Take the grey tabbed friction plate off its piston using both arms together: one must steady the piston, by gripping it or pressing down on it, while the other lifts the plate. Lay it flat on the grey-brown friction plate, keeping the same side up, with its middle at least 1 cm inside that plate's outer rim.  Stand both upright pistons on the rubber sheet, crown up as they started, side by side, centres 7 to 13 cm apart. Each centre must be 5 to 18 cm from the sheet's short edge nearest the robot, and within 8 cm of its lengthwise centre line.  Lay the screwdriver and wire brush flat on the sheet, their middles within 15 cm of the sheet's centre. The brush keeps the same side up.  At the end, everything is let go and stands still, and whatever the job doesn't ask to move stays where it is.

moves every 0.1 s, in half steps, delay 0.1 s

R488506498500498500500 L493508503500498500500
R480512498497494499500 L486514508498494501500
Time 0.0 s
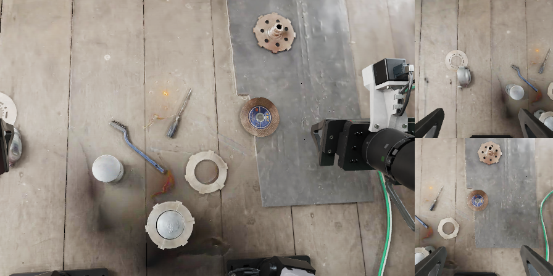C576 R573614276497588547600501505092 L438616271500588547600498503092

R456524495497488497500 L470532517499488503500
R436530493497484497500 L452544529499480503500
R449522492499488498500 L454540529499480503500
R450518491503490497500 L449538533501478502500
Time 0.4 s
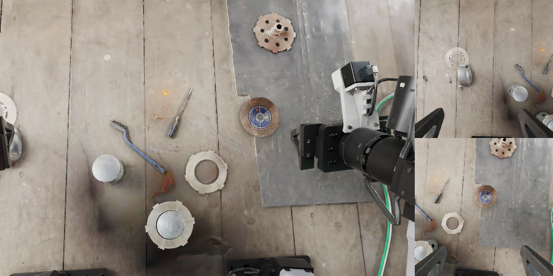C576 R565620276492591541599502515092 L435621273499590544600498507092

R447518492505490496500 L444538537502476504500
R432526490503486497500 L436548538501472502500
R429528491501486497500 L433554542501470502500
R432530494501488497500 L433554542501470502500
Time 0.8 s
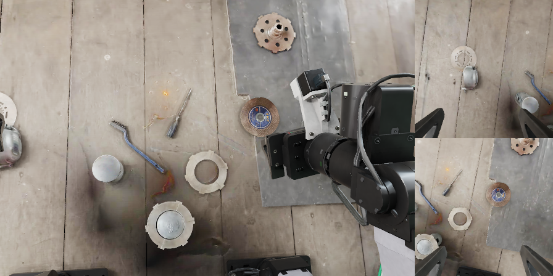C576 R554626274489592537597501526092 L428629277494591541598499517092

R432530494501488497500 L433552542501470502500
R433532496501488497500 L436546538503472503500
R432534499501488497500 L441544534503474501500
R430536500500488496500 L444540531503476501500
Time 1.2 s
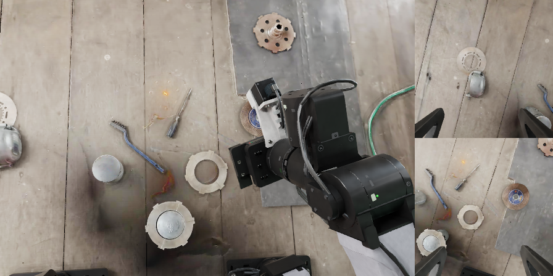C576 R541631271485593534593501538092 L420638282489592538596499529092

R429542502498486494500 L453530527503480503500
R429544502498486494500 L463524520501482502500
R429544502498486494500 L471518514501486502500
R428544500498486496500 L476512510501488502500
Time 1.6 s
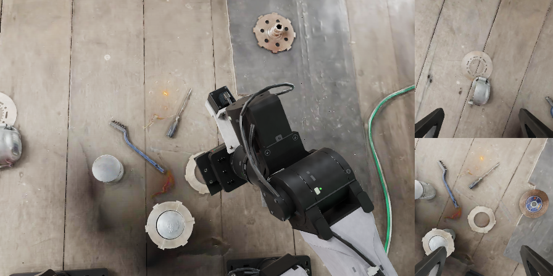C576 R528638269483594529587501549092 L415643285486592537593499536092

R426544501498486496500 L481506506501490502500
R426546501498486494500 L484504503501492502500
R425546502498486494500 L486504502501494502500
R424546500499484494500 L486504502501494502500
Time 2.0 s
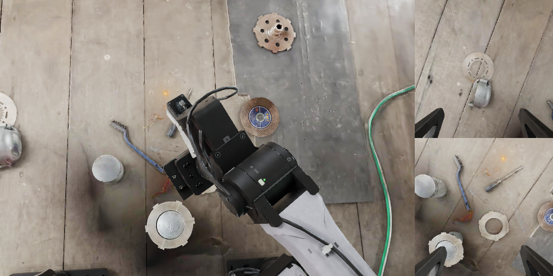C576 R515645268481595524581501559092 L414643286485592537592499538092

R424540500500484496500 L487504501501494502500
R423538503500484496500 L487504499500494500500
R421534504500484496500 L487506499500494500500
R416530508501482497500 L488506498500494500500
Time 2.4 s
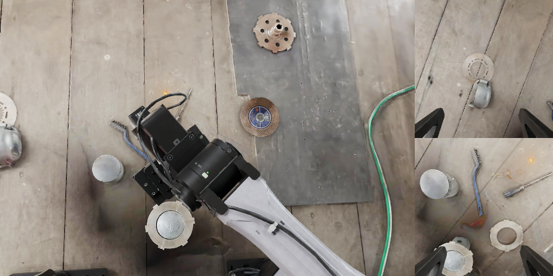C576 R504654265483597517574501568092 L413643286485591538592499538092

R414526507504482498500 L489506500
R413526505504480498500 L489506500
R418526502502480499500 L491506499
R439516505502484499500 L491506499
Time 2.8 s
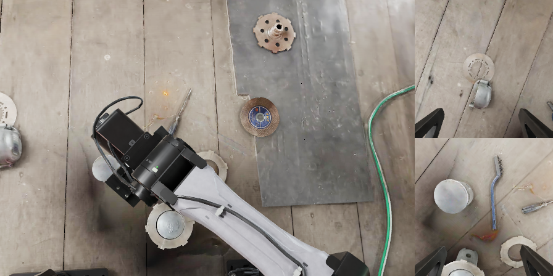C576 R491661264484598514566501575092 L413643286485591538592499538092

R450512504502486499500 L491506499
R456508504502488499500 L491506499
R454510500502486499500 L491506499
R458512498501488497500 L491506499
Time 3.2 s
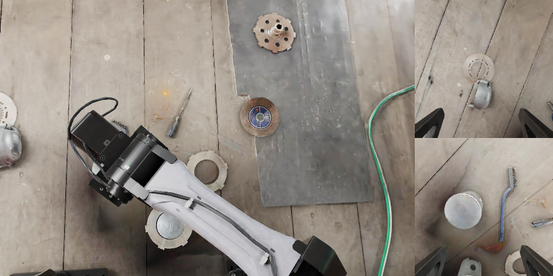C576 R484665265484598512562500579092 L413643286485591538592499539092

R465510500501488497500 L491504499
R470506502500490500500 L496504500
R477504501500492500500
R476504500500492500500
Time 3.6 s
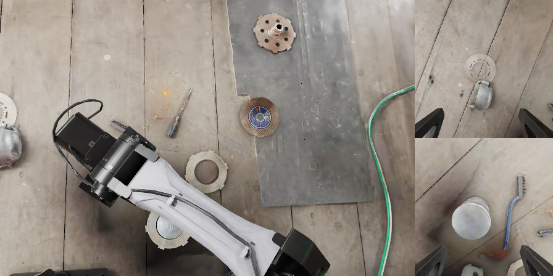C576 R480667264484598511559500581092 L412644286484591538591499541092

R473504498500492500500
R471506497499490498500
R477504497499492498500
R484502498499494498500
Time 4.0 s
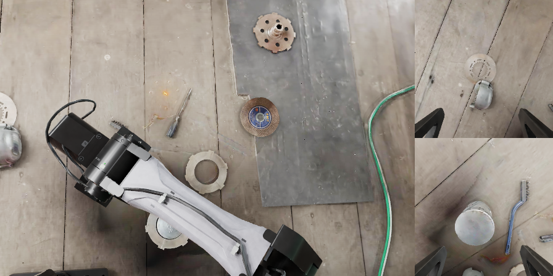C576 R477668264484598511557500582092 L412644286484591537591499541092

R494500496
R494500496
R494498496
R494500496
R494500496
R494500496
R494500496
R494498496
R497500497
hold
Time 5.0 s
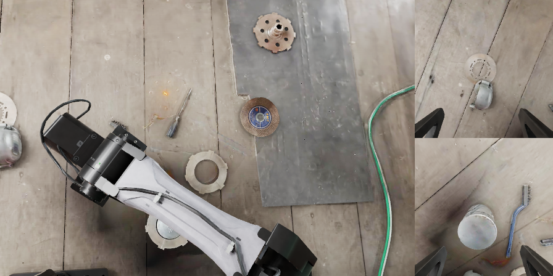C576 R475668265483598511556500583092 L412644286484591537591499541092

R501502497
R503502497
R503502497
R503502497
R503502497
R503502497
R498506496
R495512498499498498500
R492526497
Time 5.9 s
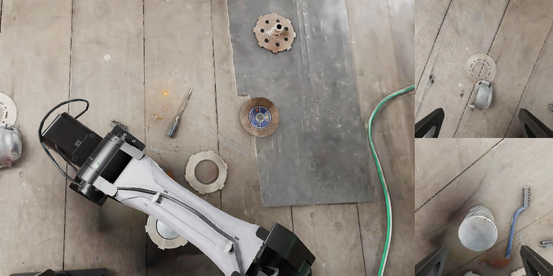C576 R475668265484598511555500584092 L412644286484591537591499541092

R488536497500496500500
R490532498
R490536498
R495540498
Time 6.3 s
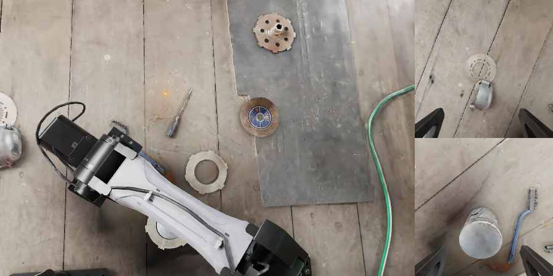C576 R473671264484598511554499584092 L412644286484591537591499541092

R497544497
R498542496
R499534498
R501530497
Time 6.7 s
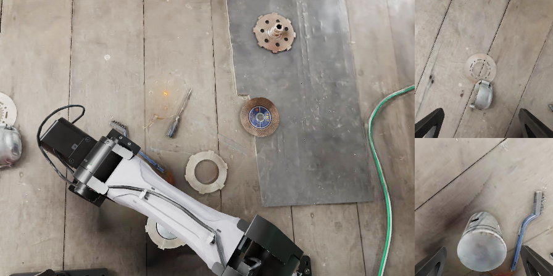C576 R473675264484598511553499585092 L412644286484591537591499541092

R501530497
R503534497
R503532497
R503528497
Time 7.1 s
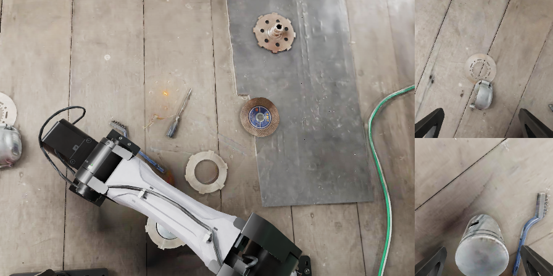C576 R472677264484598511553499585092 L412644286484591537591499541092

R503526497
R505522496
R504522494
R506520493
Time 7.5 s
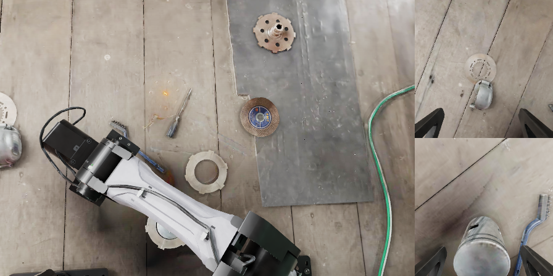C576 R472678265484598511553499585092 L412644286484591537591499541092

R507520495
R507520495
R507520495
R507518495
R507518495
R505514496
R503512497
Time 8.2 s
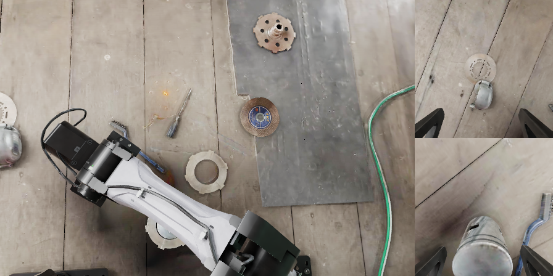C576 R472679264484598511553499585092 L412644286484591537591499541092

R503512497
R503512497
R505512496
R505512496
R503508497
R502506499
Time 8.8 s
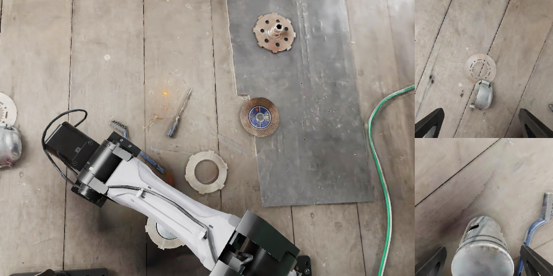C576 R472680264484598511553499585092 L412644286484591537591499541092

R502506499
R502506499
R502506499
R502506499
R502504499
R502504499
hold
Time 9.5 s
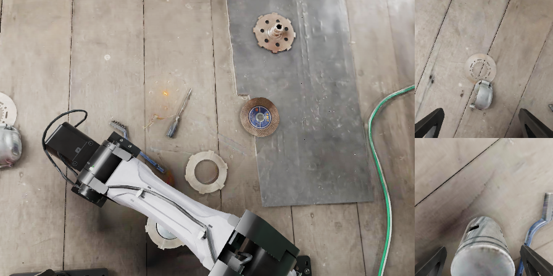C576 R472680264484598511553499585092 L412644286484591537591499541092

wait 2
R502502499500500500460
R502502499500500500460
R502500499500500500460
R500498500500500500460
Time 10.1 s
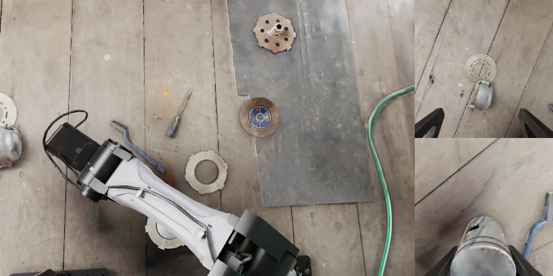C576 R472681264484598510553499585058 L412644286484591537591499541092

R500500500500500500460
R500500500500500500460
R500492500
R500486500
R502468499
R502450499
R517430504501506502490
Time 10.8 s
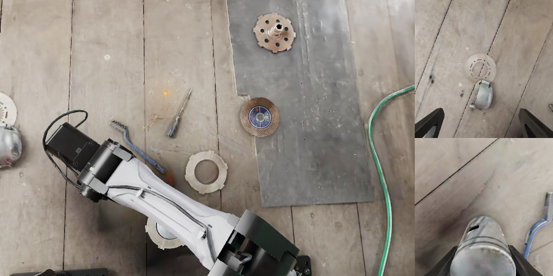C576 R473681264485598510553499585059 L412644286484591537591499541092

R531412506502512504490
R557412510502522504490
R575406513505528507490
R586414517506532508490
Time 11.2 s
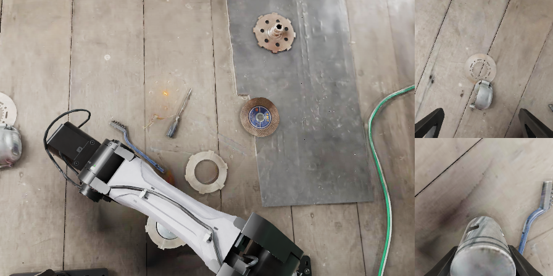C576 R475679263488599508554500584059 L412644286484591537591499541092

R596432515505534507490
R597448513504536505490
R600456514505538502490
R572454515506530504490
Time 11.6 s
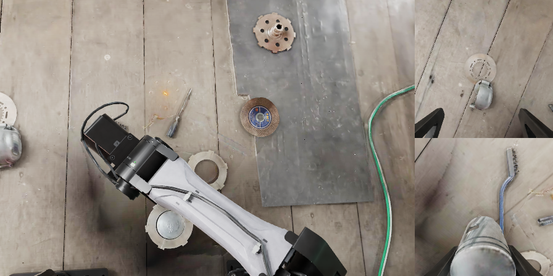C576 R491672264488599510567501574059 L412644286484591537591499541092

R571454519509530505490
R580456518511532504490
R597460517511536504490
R576456520511532504490
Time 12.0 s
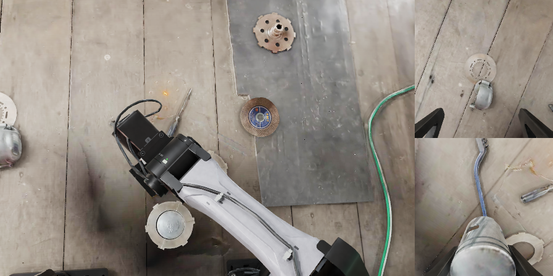C576 R502671265490599510577501564059 L412644286484591537591499541092

R574458520511530504490
R579462516510532502490
R597468513510536502490
R578464514510530502490
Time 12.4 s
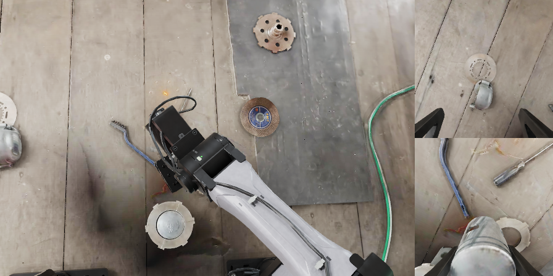C576 R512670267491599512584501555059 L412644286484591537591499541092

R576464515512530502490
R581468515512530502490
R596474511509534501490
R580470514509528501490
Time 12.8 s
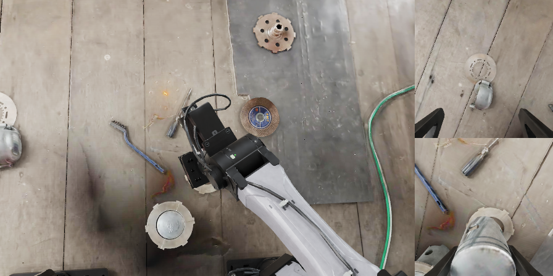C576 R524669268493599513591501542059 L412644286484591537591499541092

R576470511511526500490
R580474509508526499490
R595476507508530499490
R577474508508524499490
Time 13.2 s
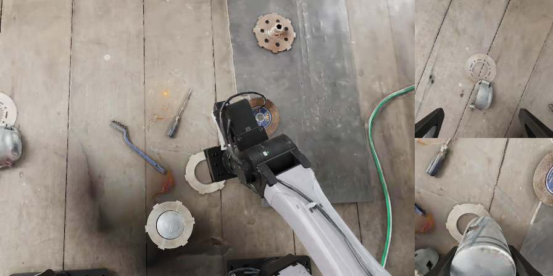C576 R538669270495599515597501525059 L412644286484591537591499541092

R577476506508522499490
R579476505508522499490
R591478504508526499490
R573478503508522499490
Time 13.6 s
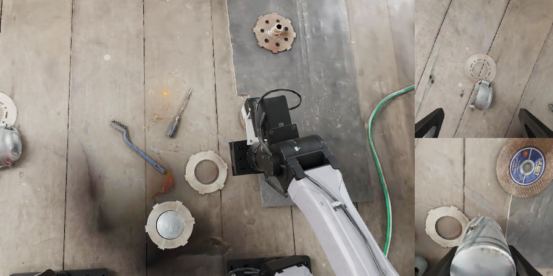C576 R550669272498599516599500510059 L412644286484591537591499541092

R569478503508520499490
R574480505508520499490
R589482505508526499490
R571482502508520499490
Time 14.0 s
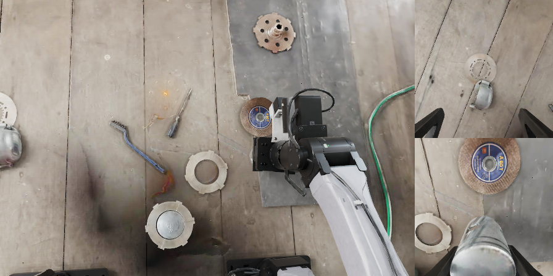C576 R563670273501599516600500496059 L412644286484591537591499541092

R565486505508518499490
R569490509508520499490
R577494513508522499490
R571504513508520499490
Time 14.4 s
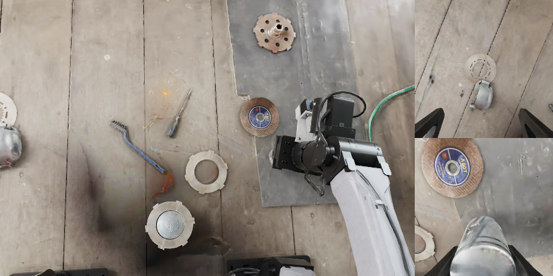C576 R574670273503599515598499483059 L412644286484591537591499541092

R554510514508514499490
R539508514508510499490
R525512513508506499490
R516514513508502499490
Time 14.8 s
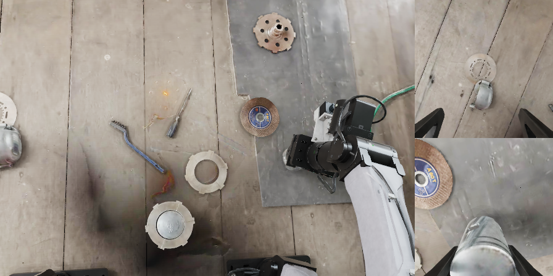C576 R583673273505599515596499474059 L412644286484591537591499541092

R511514510508500499490
R508504509508500499490
R509500511508502499490
R507500512508502499490
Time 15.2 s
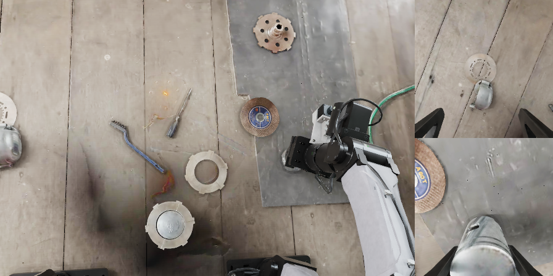C576 R583677273505599515596499474059 L412644286484591537591499541092

R507504510506502499490
R508504508506502499490
R508502508506502499490
R507504506
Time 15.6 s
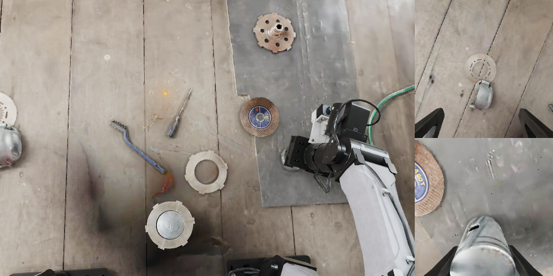C576 R583679274506599516596499474059 L412644286484591537591499541092

R506504504
R505504502
R505504502
R505504502
R505504502
R505504502
R505504502
R505504502
R505504502503502501534 L508502499499502498460
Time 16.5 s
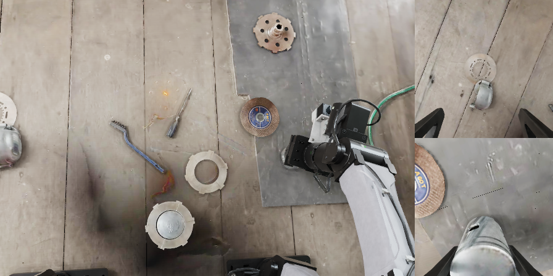C576 R583679275506598517596499474059 L412644286484591537591499541092

R505504502503502501534 L516504497498506494460
R505494502503502501528 L540512492495514489462
R505480502 L564520486492522482481
R505456502 L588528477489530474491
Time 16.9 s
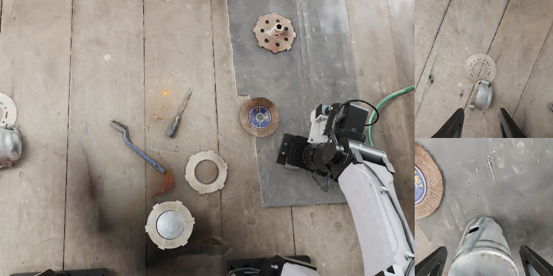C576 R583680274506598516596499474091 L413645286485592537592499540039

R505436502 L601528472487534471500
R507428506506502499500 L588520471490530472500
R502416504508498499500 L590514466492530471500
R496410495508496499500 L594512462493530468500
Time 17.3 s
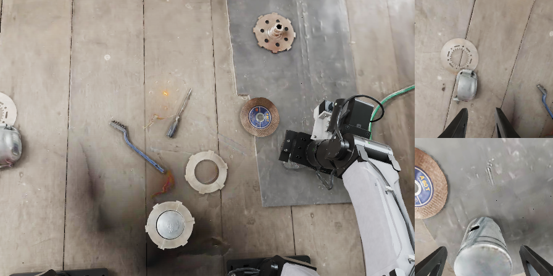C576 R584676276506598517596499474091 L424651284501595532595490528034

R494414492508494499500 L588508462494528472500
R484422489511488500500 L593504458495530469500
R474434485513480499500 L596500454495530469500
R470444487513478499500 L589498455496528471500
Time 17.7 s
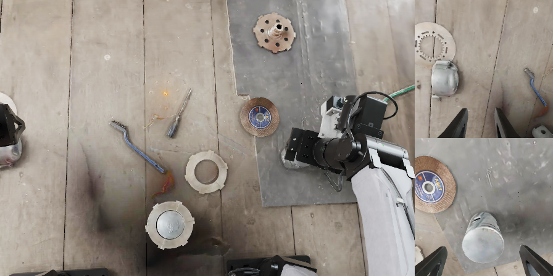C576 R583668276506598520597499476091 L435655280516595526596479518034

R462452488517472499500 L592496452495528467500
R458464483518468501500 L594496446496528465500
R459474481516468502500 L586494448495526467500
R455478480517466504500 L590494442494528466500
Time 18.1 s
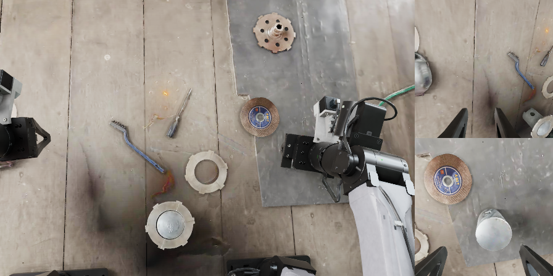C576 R578663274504596526599499489091 L446658275530593520594468508034

R452480486520464502500 L593490438494528461500
R457480490520466502500 L585490439495524463500
R456476495525466502500 L587486434494524461500
R455474497528464505500 L590484431493524459500
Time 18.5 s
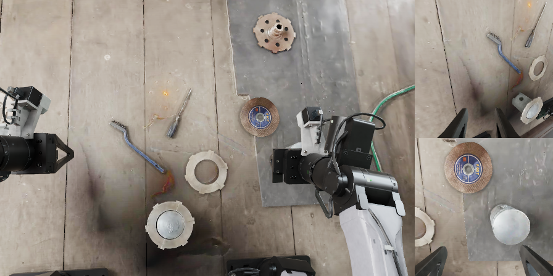C576 R572664270499595530600500505091 L457661268544589512590456500034

R460478498527466506500 L583482436492522462500
R457476497527464506500 L584480431492522460500
R454476498529462507500 L584478427491522458500
R455478497527466506500 L576478428492518460500
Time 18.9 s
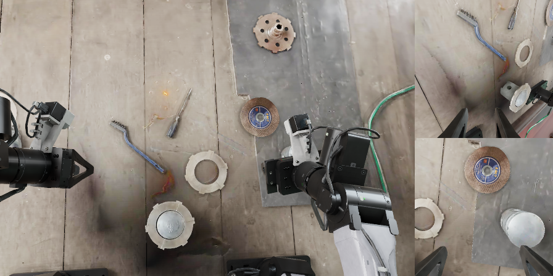C576 R567664268491593537598501521091 L467662261557582503582443493034

R453476496527464508500 L577474426490518456500
R450476495528460510500 L578472423489516455500
R455478496526464510500 L569472429491514458500
R450476491529460512500 L567472428488514457500
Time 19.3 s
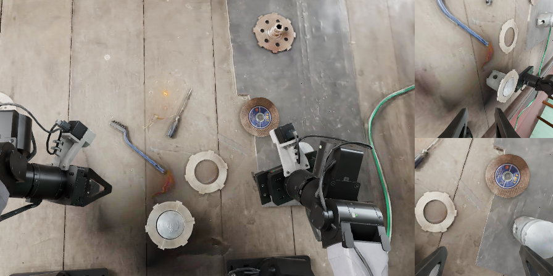C576 R561664266483590541594501535091 L475663253567574495573433490034

R443476490530456515500 L565470428490512456500
R436478484531450517500 L557472436490510461500
R434476483532448519500 L547470447491508465500
R433476481533446521500 L532466469495504474500
